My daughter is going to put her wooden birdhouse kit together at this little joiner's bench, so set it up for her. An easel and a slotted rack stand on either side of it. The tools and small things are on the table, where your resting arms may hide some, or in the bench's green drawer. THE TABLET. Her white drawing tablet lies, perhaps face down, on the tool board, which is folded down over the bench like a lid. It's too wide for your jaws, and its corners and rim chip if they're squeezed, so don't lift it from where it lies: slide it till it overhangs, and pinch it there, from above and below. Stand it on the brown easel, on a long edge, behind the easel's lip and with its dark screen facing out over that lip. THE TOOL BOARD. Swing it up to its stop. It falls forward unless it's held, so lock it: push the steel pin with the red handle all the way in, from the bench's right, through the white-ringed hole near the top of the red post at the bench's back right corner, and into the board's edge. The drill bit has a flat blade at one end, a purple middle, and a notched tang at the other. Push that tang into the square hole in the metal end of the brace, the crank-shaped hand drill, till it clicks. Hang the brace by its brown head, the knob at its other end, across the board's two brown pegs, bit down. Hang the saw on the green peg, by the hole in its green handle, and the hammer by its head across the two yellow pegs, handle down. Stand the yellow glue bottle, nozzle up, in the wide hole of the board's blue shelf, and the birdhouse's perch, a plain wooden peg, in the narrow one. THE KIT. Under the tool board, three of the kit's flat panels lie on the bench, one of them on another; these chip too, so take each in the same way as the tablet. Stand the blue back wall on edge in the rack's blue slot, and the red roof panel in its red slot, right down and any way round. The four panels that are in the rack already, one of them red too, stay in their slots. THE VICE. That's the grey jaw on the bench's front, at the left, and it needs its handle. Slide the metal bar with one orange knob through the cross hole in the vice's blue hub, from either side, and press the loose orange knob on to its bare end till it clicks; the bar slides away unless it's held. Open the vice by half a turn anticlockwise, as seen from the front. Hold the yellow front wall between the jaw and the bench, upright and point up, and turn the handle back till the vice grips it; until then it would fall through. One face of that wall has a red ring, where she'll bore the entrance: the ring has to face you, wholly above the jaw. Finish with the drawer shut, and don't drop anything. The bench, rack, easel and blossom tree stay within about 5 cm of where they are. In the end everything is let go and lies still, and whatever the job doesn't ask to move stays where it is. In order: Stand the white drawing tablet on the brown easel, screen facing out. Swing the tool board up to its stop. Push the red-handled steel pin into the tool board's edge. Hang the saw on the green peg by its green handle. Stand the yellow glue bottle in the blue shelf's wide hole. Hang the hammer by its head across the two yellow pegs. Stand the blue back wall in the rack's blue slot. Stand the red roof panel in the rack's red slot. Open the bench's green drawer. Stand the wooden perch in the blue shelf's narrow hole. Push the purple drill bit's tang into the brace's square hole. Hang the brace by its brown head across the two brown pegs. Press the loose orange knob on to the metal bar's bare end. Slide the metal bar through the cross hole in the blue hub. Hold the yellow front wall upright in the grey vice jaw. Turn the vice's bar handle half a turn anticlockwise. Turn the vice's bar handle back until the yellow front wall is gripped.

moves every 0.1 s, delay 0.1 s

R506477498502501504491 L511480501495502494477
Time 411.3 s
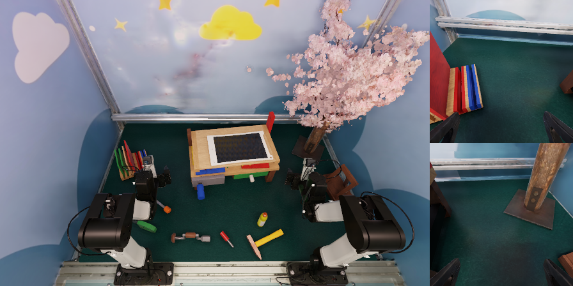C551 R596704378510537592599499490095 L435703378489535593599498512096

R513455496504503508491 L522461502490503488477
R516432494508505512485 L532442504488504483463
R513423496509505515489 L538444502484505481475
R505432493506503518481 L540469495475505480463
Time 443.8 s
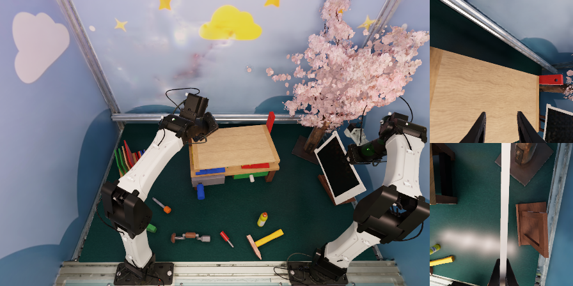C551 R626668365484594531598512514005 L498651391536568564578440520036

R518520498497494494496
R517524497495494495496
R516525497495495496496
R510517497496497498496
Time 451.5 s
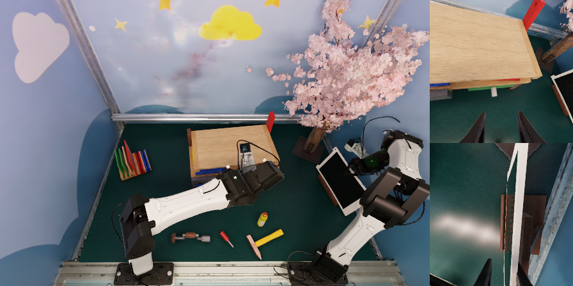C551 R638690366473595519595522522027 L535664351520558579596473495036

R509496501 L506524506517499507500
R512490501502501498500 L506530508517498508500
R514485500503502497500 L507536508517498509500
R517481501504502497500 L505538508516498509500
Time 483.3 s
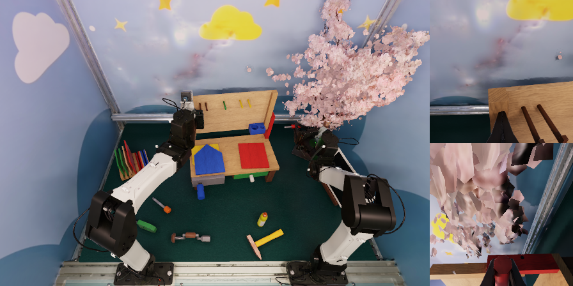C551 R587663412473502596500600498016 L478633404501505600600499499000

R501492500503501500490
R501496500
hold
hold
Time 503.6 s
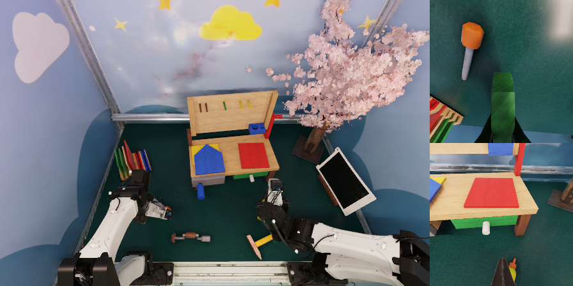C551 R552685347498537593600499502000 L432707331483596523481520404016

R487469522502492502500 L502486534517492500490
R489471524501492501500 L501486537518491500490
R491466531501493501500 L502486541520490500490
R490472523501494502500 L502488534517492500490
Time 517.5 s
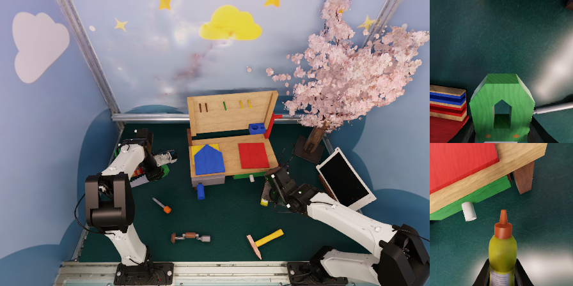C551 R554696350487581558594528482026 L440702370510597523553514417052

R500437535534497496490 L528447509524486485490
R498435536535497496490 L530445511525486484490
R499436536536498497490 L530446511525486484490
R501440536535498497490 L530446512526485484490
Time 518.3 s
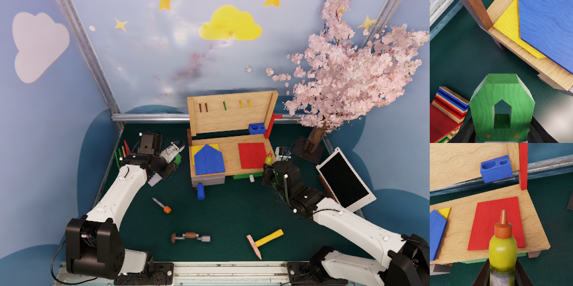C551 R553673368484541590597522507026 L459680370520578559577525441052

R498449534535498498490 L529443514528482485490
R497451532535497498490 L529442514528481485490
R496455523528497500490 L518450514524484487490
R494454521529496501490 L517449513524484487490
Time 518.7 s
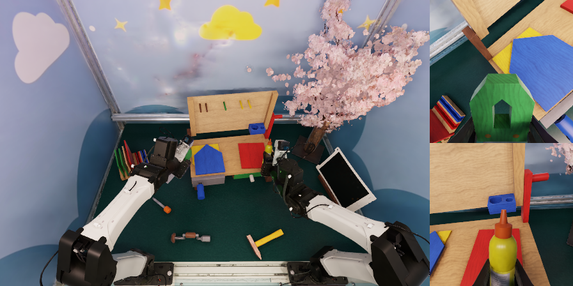C551 R553668378484520597598513513026 L472672371519565574585526454052

R494452521530495501490 L519448512525483486490
R495460517526496502490 L516451510523485488490
R495463517526496501490 L521448509524486486490
R494460518529495501490 L521447510525483485490
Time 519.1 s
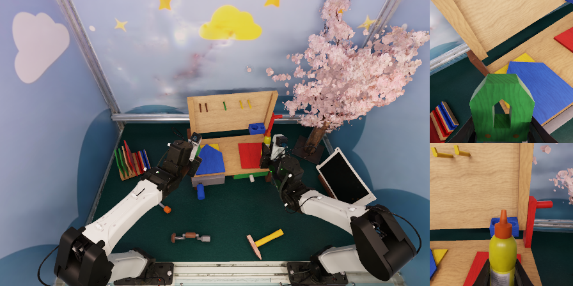C551 R552663385481503598598507518026 L480666372516554583591525467052

R495462515526495501490 L516452510522484487490
R495460518524496502490 L523454509522485486490
R492451521525496503490 L523452510523483485490
R492449520523496504490 L519450510522484485490
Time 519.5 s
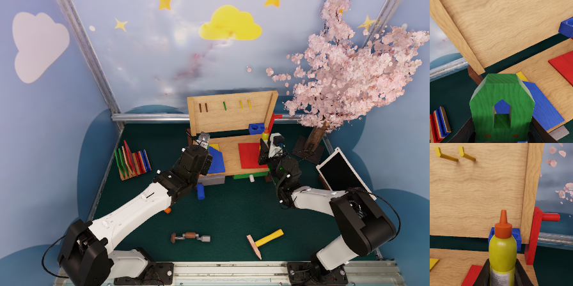C551 R550662392478490597597501523026 L489662372509541591595524480052

R492454523519497504490 L524445508524485484490
R492458523514498504490 L524441509525484482490
R492461522512498504490 L522443508524484483490
R492466522509498503490 L526446506523485482490
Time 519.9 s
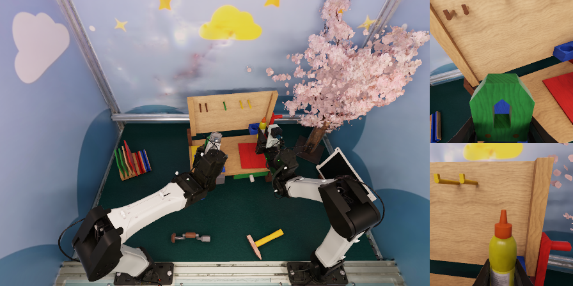C551 R548655401476479595597500524026 L501657373503527596598520491052

R493472523507499502490 L526446506523484482490
R494477522505499502490 L522448505521485482490
R495482514504499502490 L519451511520487483490
R498487506503499502490 L514453518518487484490
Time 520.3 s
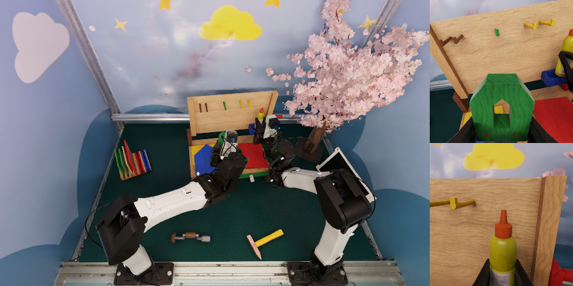C551 R546651408476476594597500525026 L512651375496513599599512503052

R499487502503499502490 L505458526515489486490
R499486501503500502490 L497464527512492489490
R499486501503500502490 L490468525509495491490
R500485501504500502490 L487470522508496492490
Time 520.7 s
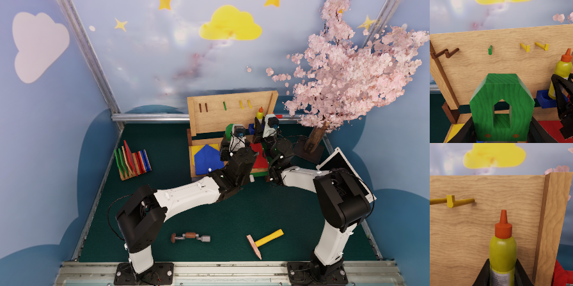C551 R546651408475477594597500525026 L515647382489505599599506510052

R500486500504500502490 L491471519507498493490
R500490499503500502490 L496474515506499494490
R500493499 L497476514506500495490
R500494499 L496477514506500495490
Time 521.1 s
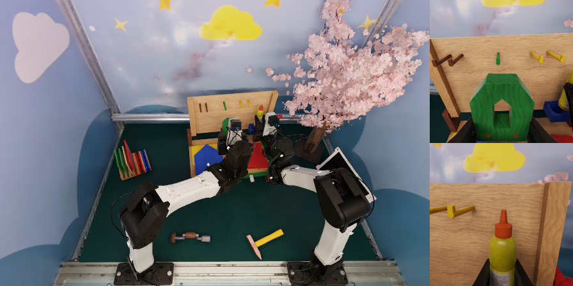C551 R545649408475475594597500525026 L514646387487504599599504512052

R500494499 L495478514506500496490
R500496499 L496476514506500495490
R500498499 L496475513506500495490
L496474510506500495490
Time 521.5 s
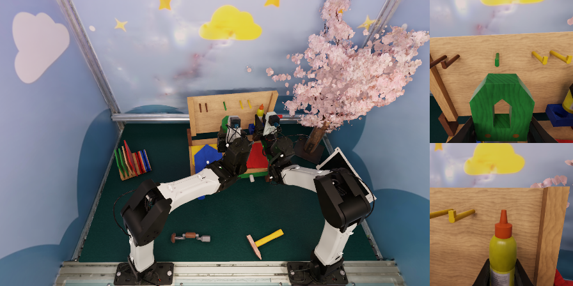C551 R545648408476473593597500525026 L513646390488504599599504512052

L496475507506500495490
L497477505505500496490
L497477505505499496490
L496477505505499496490
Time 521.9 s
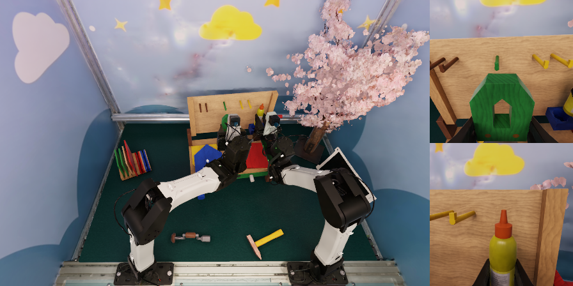C551 R545648408476473593597500525026 L513646391488504599599503512052

L496478504505499496490
L496482503505499496490
L497487502504500497490
L498491500503500498490
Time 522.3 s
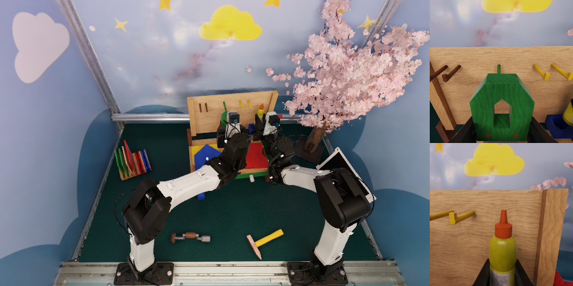C551 R545648408476473593597500525026 L512642392487501599599501513052

L499493500
L499495499
L499497499
hold
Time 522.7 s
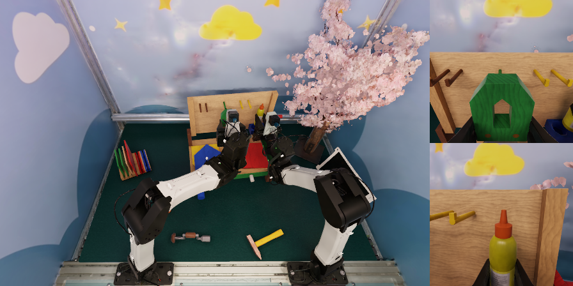C551 R545648408476473593597500525027 L512641392487499599599499513052

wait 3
R499502503
R498503505499500500490
R498503507
R497503509498500499490
R497504510
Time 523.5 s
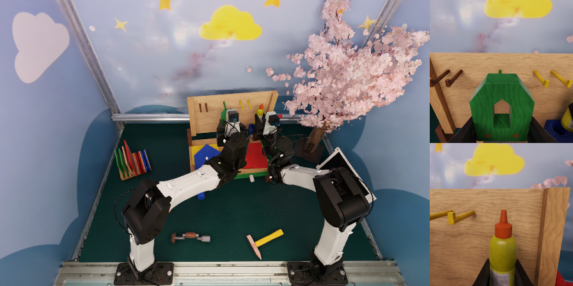C551 R545648409476473593597501525027 L512640392487499599599499513052

R497505510497500499490
R498509510496500499490
R498512510496500499490
R499511508496501499490
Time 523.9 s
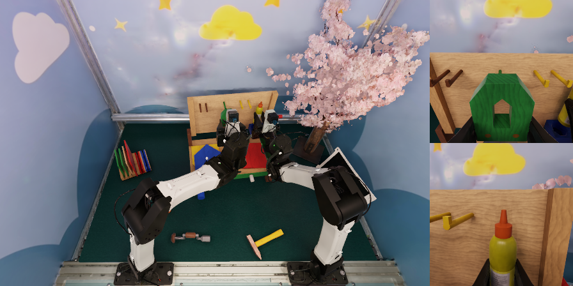C551 R544648411476474593597501526027 L512640392487499599599499513052

R499512507497501499490
R500511505
R500510504
R500510504
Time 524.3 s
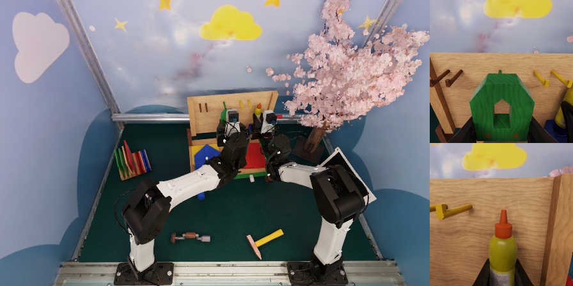C551 R544651412475476594597501525027 L512640392487499599599499513052

R500510503
R500510502
R501511501
R501511501
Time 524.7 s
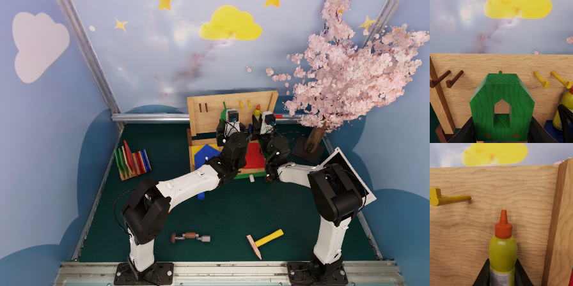C551 R544653413475476594597501525027 L512640392487499599599499513052

R501511500
R501511500
R501511500
R501510500
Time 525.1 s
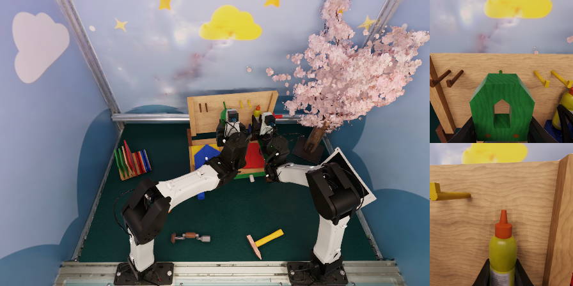C551 R543653413476475594597501525027 L512640392487499599599499513052

R501511500
R501510500
R501510500
R501510500
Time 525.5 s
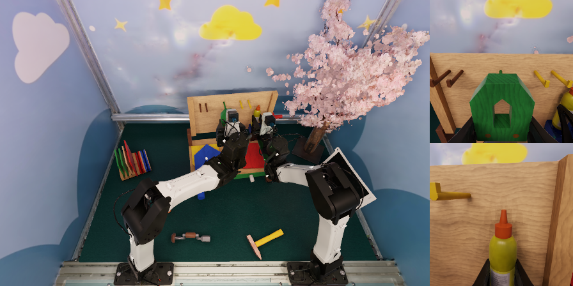C551 R543654413476475594597501525027 L512640392487499599599499513052

R501507500
R501504500
hold
R501503500
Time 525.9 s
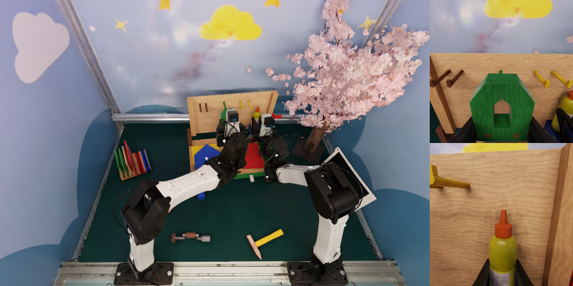C551 R544656413475476594597501525027 L512640392487499599599499513052

R501505500
R501508500
R501511501
R501512501
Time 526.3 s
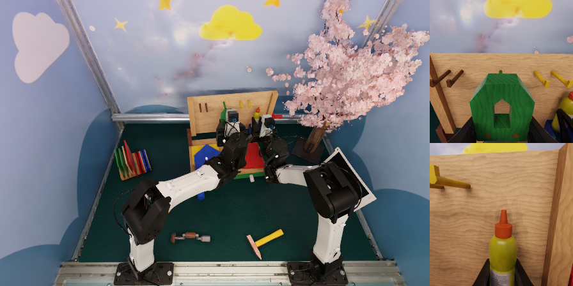C551 R544656412476474593597501525027 L512640392487499599599499513052

R500515502
R500518502497500498490
R500519502496500498490
R499522503495500498490
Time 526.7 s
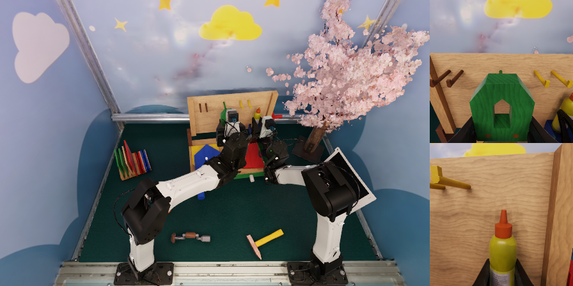C551 R544656412476471593597501525027 L512640392487499599599499513052

R499524503495500497490
R498524503494500497490
R498524504494499497490
R498524504493499497490
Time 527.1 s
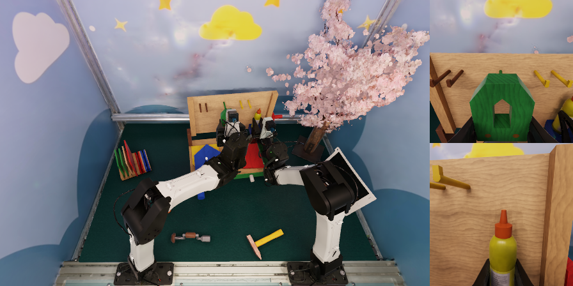C551 R544657412477469592597502525027 L512640392487499599599499513052

R497524504493499496490
R500500500500500500490
hold
hold
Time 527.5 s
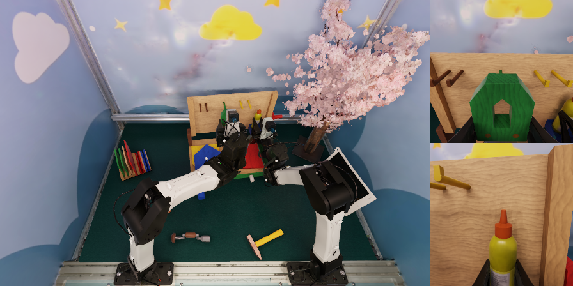C551 R544657412477469592597502525027 L512640392487499599599499513052

hold
R500500501498500499490
R500500502496500498490
R500500503494500498490
R500500503492500497490
R500500503492500497490
R500497502494500498490
R502487499
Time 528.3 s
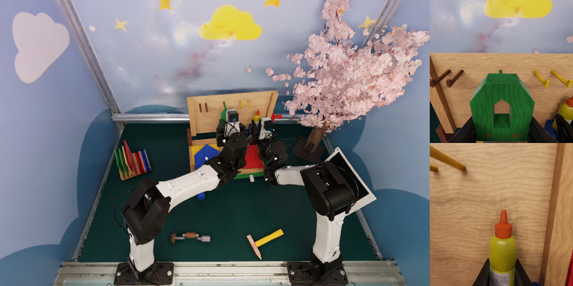C551 R544661413476478595597501524027 L512640392487499599599499513052

R502483498
R502485498
R502487498503499501490
R502488498503499501490
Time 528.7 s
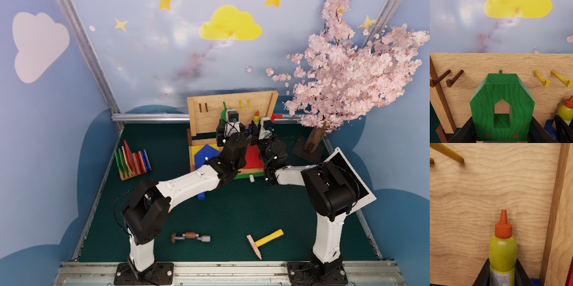C551 R544662413476479595597500524027 L512640392487499599599499513052

R502491498503500501490
R502494498503500502490
R502495498503500502490
R502498498503500502490
R501501499503500501490
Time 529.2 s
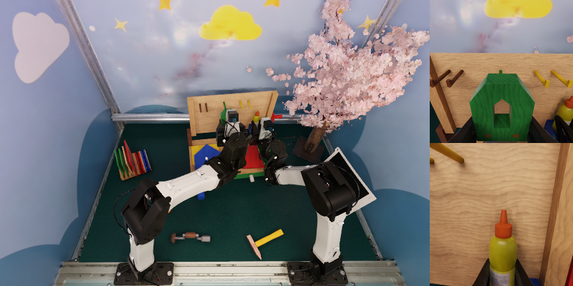C551 R544662413476479595597501525027 L512640392487499599599499513052

R501502499503500501490
R501505500
R501508500
R501508500
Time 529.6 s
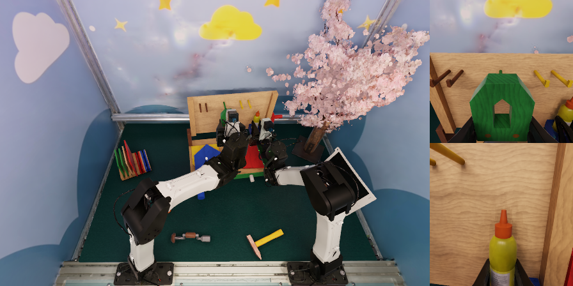C551 R544662413476477594597501525027 L512640392487499599599499513052

R501508500
R501509501
R501509501
R501509501
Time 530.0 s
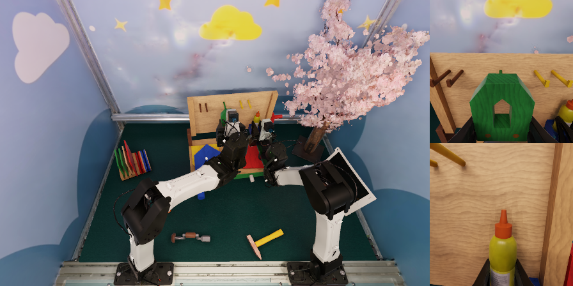C551 R544662413476475594597501525027 L512640392487499599599499513052

R501509501
R500509502
R500509502
R500508502
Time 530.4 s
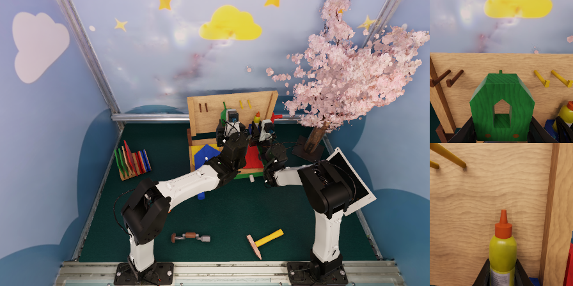C551 R545662412477473594597502525027 L512640392487499599599499513052

R500508502497500499490
R500508502497500499490
R500508502497500499490
R500508502497500499490
R500508502497500499490
R500508502
R500508502
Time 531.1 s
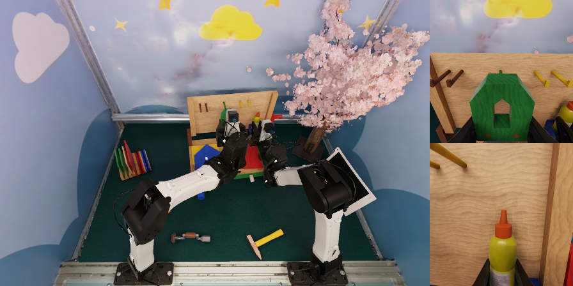C551 R545662412476473593597501525027 L512640392487499599599499513052

R500507502
R500507501
R500505501
R500500500500500500490
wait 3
L499500503
L499500506499499500490
L498500507
L498499510
L499498512
